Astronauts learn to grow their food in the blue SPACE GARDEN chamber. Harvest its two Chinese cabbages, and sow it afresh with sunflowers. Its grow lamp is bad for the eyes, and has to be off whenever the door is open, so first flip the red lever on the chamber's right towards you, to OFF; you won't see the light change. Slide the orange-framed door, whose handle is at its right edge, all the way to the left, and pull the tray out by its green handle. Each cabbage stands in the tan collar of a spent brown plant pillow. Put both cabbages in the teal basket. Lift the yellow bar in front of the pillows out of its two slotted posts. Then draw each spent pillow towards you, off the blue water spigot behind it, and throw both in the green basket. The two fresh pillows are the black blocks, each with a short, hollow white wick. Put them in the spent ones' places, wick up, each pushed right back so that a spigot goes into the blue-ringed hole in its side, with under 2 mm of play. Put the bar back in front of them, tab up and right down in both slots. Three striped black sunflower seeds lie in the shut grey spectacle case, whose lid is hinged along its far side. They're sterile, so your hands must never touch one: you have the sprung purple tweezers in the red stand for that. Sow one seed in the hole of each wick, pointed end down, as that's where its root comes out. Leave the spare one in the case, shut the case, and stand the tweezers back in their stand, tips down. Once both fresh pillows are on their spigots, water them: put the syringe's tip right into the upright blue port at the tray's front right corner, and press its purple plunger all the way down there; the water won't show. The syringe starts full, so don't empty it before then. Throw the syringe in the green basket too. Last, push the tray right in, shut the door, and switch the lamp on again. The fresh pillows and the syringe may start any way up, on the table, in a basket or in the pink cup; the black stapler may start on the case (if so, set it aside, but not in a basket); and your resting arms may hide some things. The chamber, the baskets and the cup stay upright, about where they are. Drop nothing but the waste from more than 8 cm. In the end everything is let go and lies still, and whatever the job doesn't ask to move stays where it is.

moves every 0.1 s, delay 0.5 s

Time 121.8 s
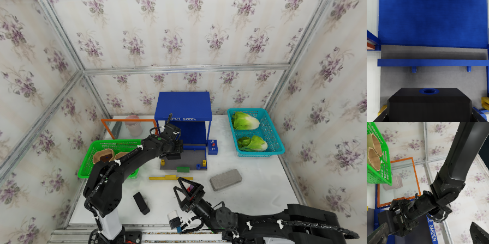C549 R482652305428481566525403500095 L476690368515587547599484497076

L493520502500499508490
L493522501500499508490
L493522500499499508490
L492521499499499507490
L492519498498499507490
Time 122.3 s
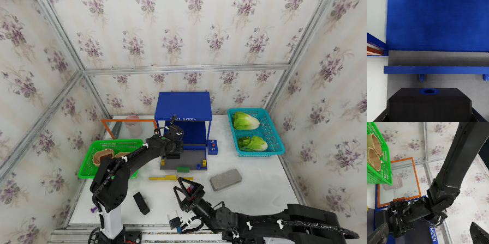C549 R482652305428481566525403500095 L474693370507587548600493498076

L491517498498499507490
L491516498498499507490
L491515498498499507490
L491515498498499507490
L493513497498499506490
